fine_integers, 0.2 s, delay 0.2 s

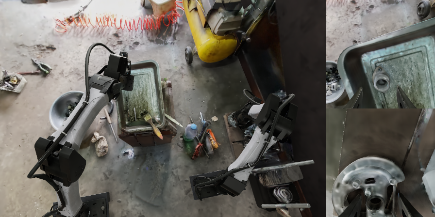R 288 -558 129, 4 -19 -98, -97 -24 0, 52. L 506 36 450, 53 -12 -84, -31 -95 -6, 50. Camera 109 -66 1156, 31 -6 -95, -18 -98 0
28840,-55813,12877,23732,-18546,2275,5180,50612,3568,44971,29450,-4906,8795,4990

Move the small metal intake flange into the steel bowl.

28660,-55675,12782,23733,-18525,2182,5112,50383,3597,43187,29736,-4895,8542,4906
